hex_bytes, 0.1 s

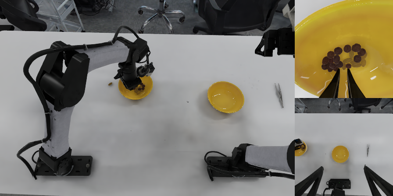R 361 392 355, -1 88 47, 100 1 -1, 92. L -81 692 419, -3 100 1, 51 2 -86, 15. Camera 715, -1 89 46, 100 1 0

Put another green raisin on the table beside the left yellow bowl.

8008008008008008000008057FB7FA800800800D92
